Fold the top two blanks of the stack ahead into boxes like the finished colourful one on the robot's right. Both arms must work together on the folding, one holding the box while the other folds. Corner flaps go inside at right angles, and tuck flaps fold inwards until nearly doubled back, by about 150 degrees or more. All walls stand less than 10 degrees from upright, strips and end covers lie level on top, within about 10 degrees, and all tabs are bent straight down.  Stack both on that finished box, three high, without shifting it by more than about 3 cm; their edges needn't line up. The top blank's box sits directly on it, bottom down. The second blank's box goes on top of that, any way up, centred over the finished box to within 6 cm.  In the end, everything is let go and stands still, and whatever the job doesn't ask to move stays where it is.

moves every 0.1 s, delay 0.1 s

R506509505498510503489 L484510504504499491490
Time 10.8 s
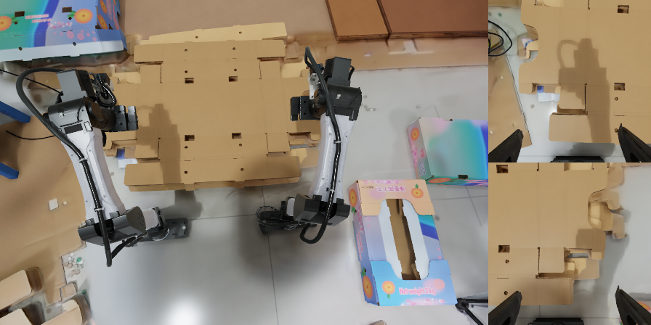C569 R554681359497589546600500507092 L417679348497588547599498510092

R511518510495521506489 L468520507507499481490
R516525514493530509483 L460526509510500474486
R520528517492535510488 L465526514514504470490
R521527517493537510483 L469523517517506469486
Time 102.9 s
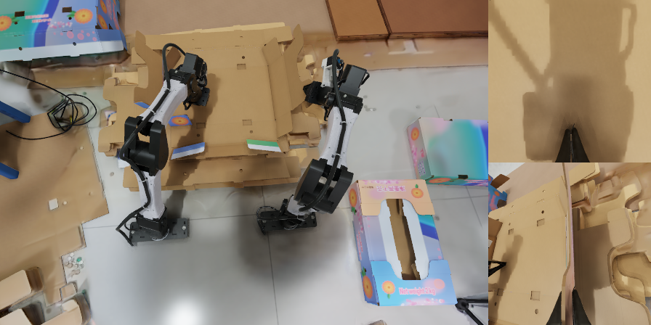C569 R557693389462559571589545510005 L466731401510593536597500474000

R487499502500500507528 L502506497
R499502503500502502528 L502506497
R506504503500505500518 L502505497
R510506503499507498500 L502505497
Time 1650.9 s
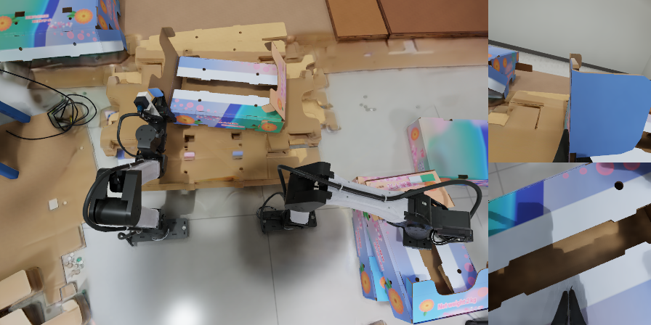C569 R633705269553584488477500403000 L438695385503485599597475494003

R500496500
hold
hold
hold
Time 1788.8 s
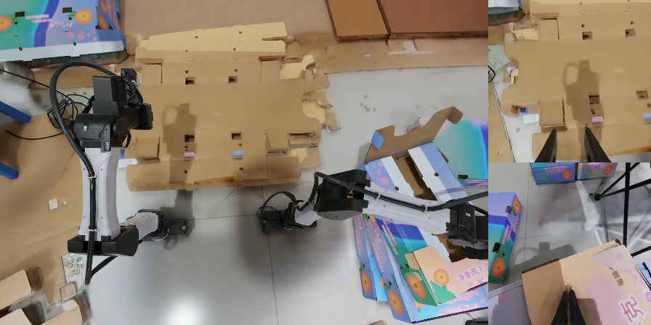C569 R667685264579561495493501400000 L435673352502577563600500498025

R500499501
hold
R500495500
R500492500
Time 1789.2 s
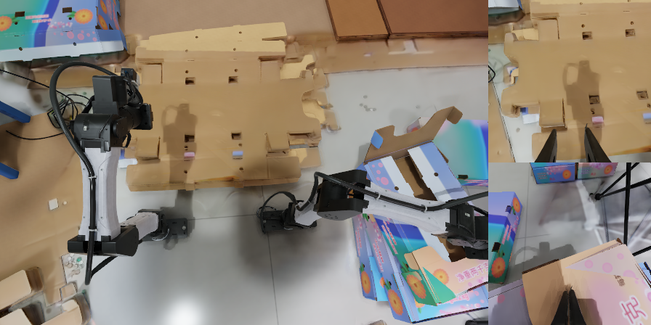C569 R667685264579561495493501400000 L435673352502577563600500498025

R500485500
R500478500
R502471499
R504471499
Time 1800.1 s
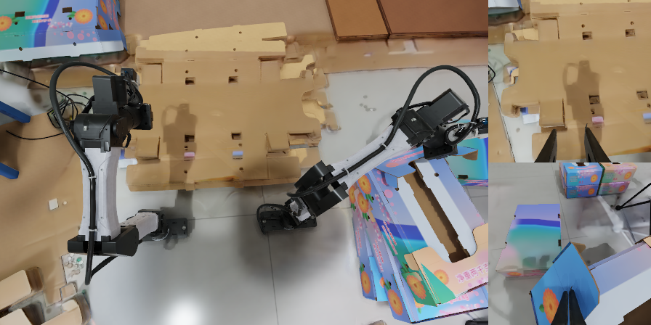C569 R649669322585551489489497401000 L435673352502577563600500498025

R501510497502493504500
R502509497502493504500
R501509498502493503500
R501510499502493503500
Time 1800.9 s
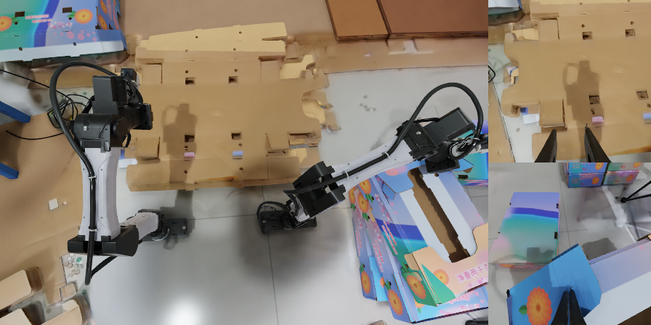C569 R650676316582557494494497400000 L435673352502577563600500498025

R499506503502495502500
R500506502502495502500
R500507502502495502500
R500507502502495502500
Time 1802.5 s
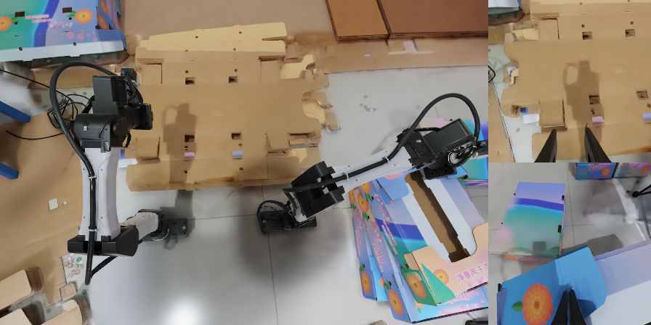C569 R651681315580561501501499400000 L435673352502577563600500498025

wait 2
R500502499
R500504499
R500506499
R500507498
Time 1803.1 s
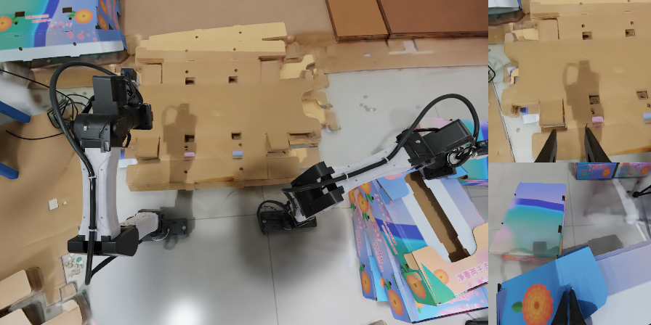C569 R651682315580560501501500400000 L435673352502577563600500498025

R500508498
R500508498
R500507499
R500506499
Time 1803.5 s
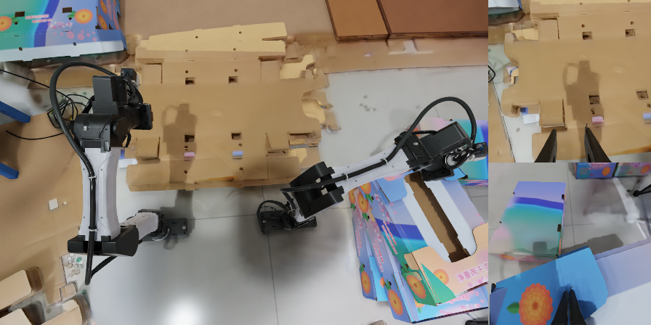C569 R651684315580560501501500400000 L435673352502577563600500498025

R500505499
R500504499
R500503499
hold
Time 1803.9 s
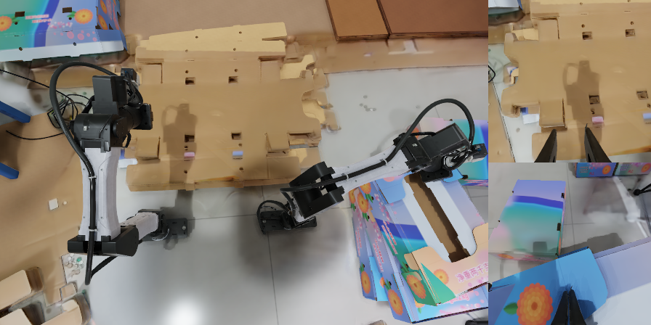C569 R651685314580560501501499400000 L435673352502577563600500498025

R500498500
R500495500
R500487501
R500478502
R502469503
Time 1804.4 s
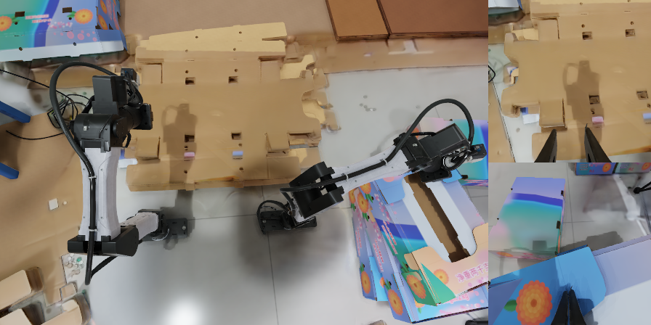C569 R650685314579561500501499400000 L435673352502577563600500498025

R504467503
R505481503
R506493503
R505502503
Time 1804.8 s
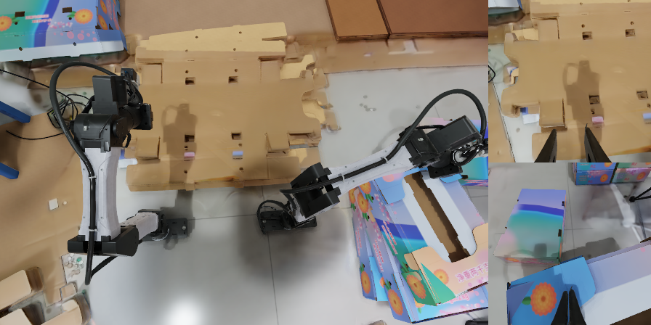C569 R649675314581559501501500400000 L435673352502577563600500498025

R505502503
R504501502
R502498500
R501498500
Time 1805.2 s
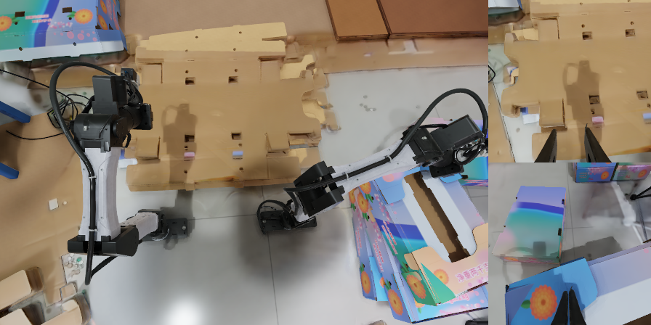C569 R651676314580561501501499400000 L435673352502577563600500498025

hold
hold
hold
hold
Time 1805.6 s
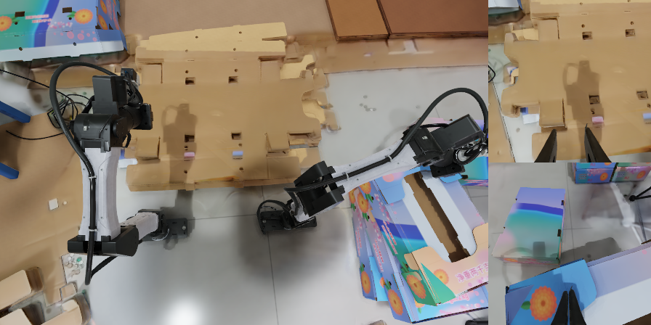C569 R651675314580560500501499400000 L435673352502577563600500498025

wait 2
R500494491
R501488481
R502482471501500499500
R502479464501501499500
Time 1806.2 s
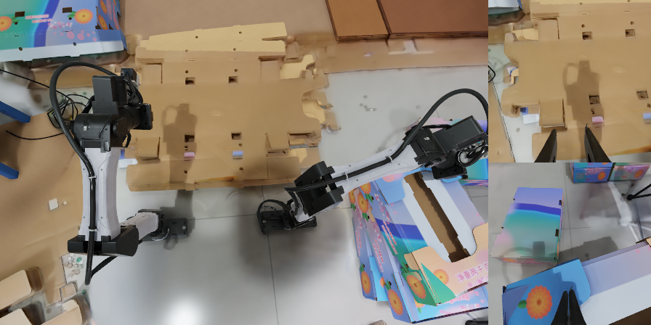C569 R651673311580561499499499400000 L435673352502577563600500498025

R500480464
R500485478
R500489478500499499500
R499492473500501500500
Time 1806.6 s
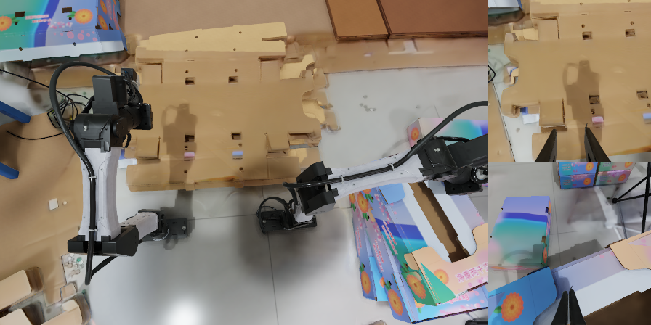C569 R651667299580560496494500400000 L435673352502577563600500498025

R498489462500503500500
R499491474
R499493475500501500500
R498496470500502501500
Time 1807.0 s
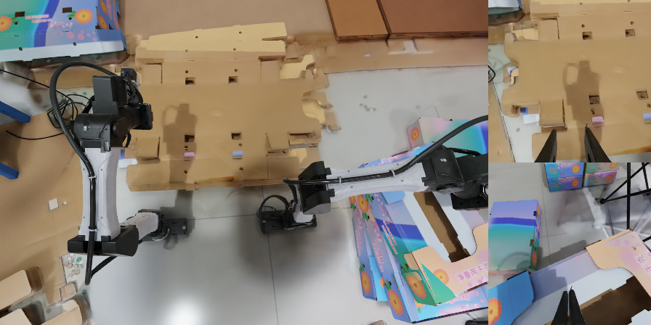C569 R651664288580560491488500401000 L435673352502577563600500498025

R498495460500505501500
R499496473
R498498474500502501500
R497500470500503501500
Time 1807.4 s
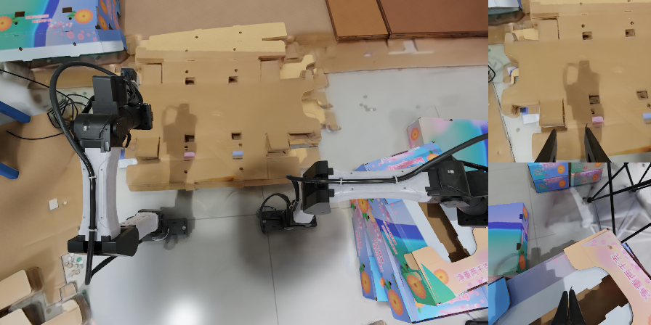C569 R650662277578560485481500402000 L435673352502577563600500498025

R496500460500506501500
R497500473500503501500
R496502474500503502500
R495504470501504502500
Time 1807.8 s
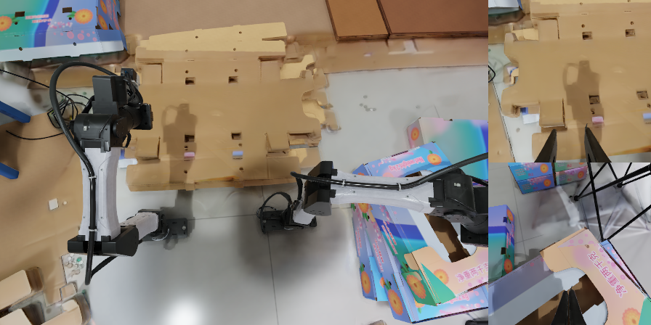C569 R649662265576562478473500404000 L435673352502577563600500498025

R494505460501506503500
R496504473501503502500
R497506475501503502500
R495507476501503502500
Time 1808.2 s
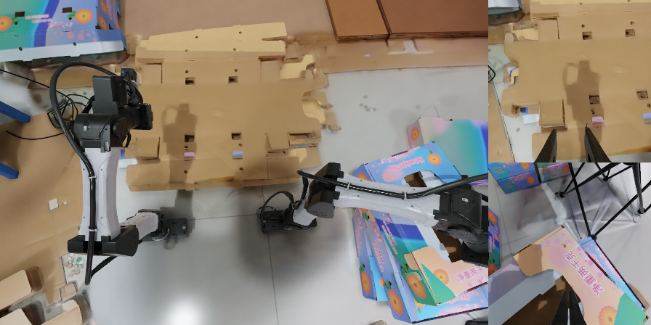C569 R647664254572564473465500407000 L435673352502577563600500498025

R494507472501504502500
R495507476501504502500
R496506481
R496505485501502501500
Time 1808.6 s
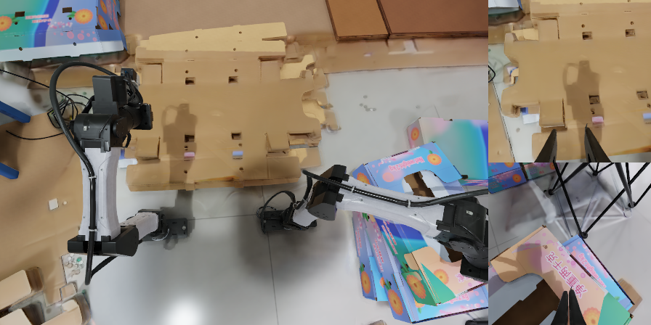C569 R646666246568566468458500409000 L435673352502577563600500498025

R497504488
R498505490501501502500
R498505490
R498504490501501501500
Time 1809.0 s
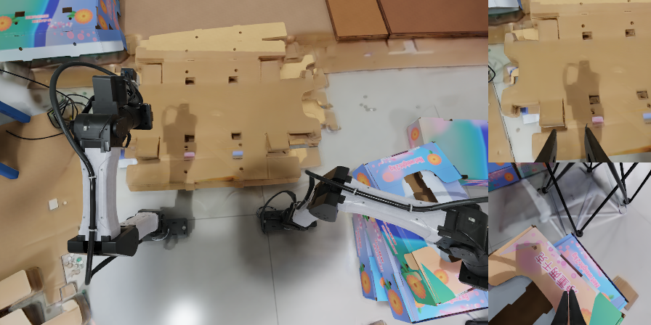C569 R645668242566567467455500411000 L435673352502577563600500498025

R497503490500501501500
R498503491500501501500
R498502493
R498502495
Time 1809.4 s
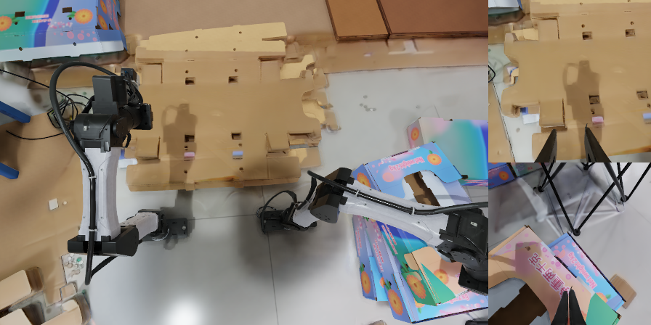C569 R644668240565568466453500412000 L435673352502577563600500498025

R498501497
R499500497
R498500497
R499500497
R499501498
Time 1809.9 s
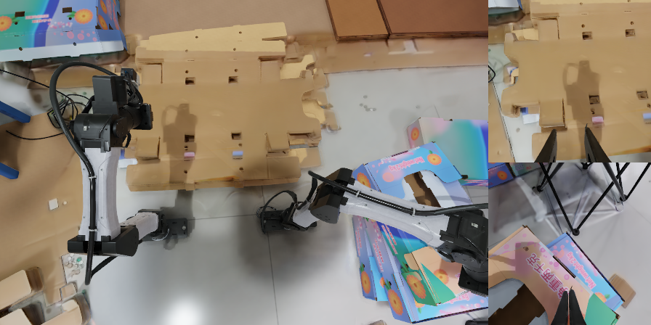C569 R644669239564568465453500412000 L435673352502577563600500498025

hold
hold
hold
hold
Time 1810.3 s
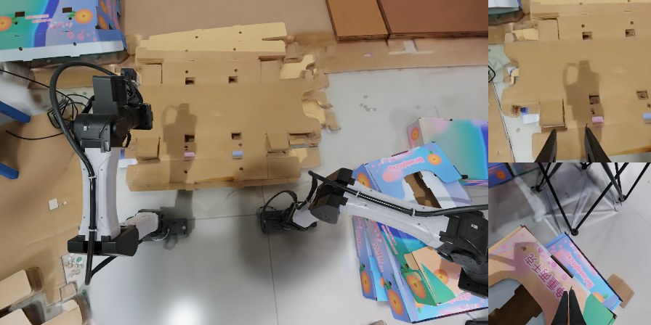C569 R644669238564568465453499412000 L435673352502577563600500498025

R496496511501497499514 L500500500500500500511
R492491521500495498507 L500500500500500500511
R487485533500493497509 L500500500500500500515
R481479541499492497500 L500500500500500500510
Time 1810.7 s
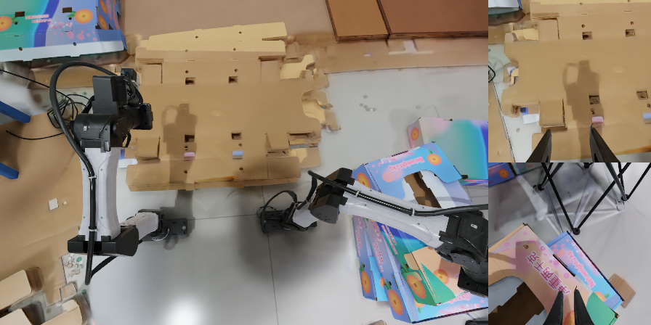C569 R643668240565569467455500411009 L435673352502577563600500498037

R479477546499490496500 L500500500500500500505
R484483535499493497500
R485489535499492498508 L500500500500500500510
R485494538500491500508 L500500500500500500510
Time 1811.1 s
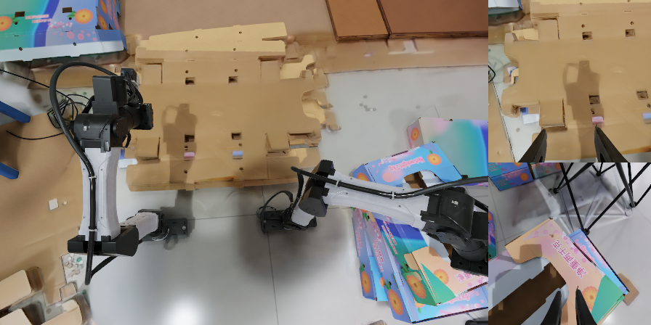C569 R638661252570566472463500407014 L435673352502577563600500498047

R482494544500489500500 L500500500500500500505
R485492534500492499500
R485494535500491499509 L500500500500500500510
R486497539500489500509 L500500500500500500510
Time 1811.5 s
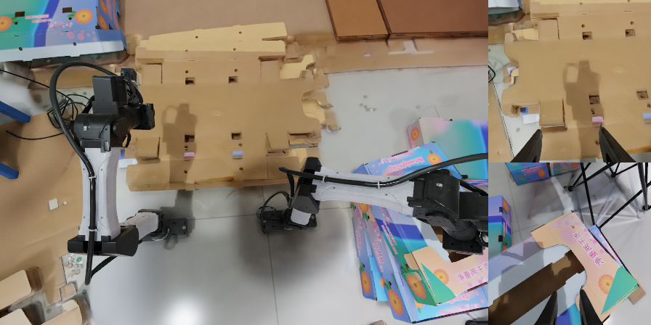C569 R634659263573566479472500404022 L435673352502577563600500498056

R485499545500487500505 L500500500500500500505
R486499535500490500500
R485499534500489500507 L500500500500500500510
R483501537500488501507 L500500500500500500510
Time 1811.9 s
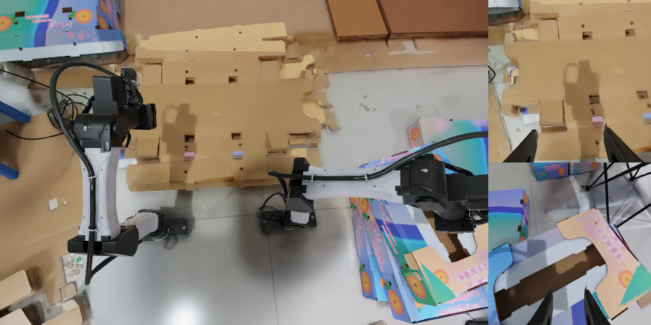C569 R631657275575565488485500401030 L435673352502577563600500498065

R482502544500485501500 L500500500500500500505
R484501534500489501500
R482501532500488500507 L500500500500500500510
R480502535500487501507 L500500500500500500510
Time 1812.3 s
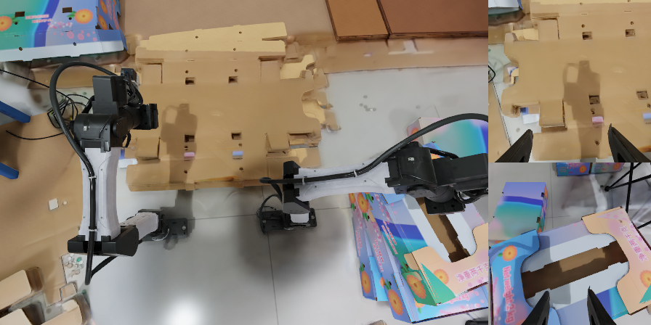C569 R627657287575566499499500400037 L435673352502577563600500498074

R477502541500485501500 L500500500500500500505
R482502529500489501500
R481503526500489501506 L500500500500500500510
R479505530500487502506 L500500500500500500510
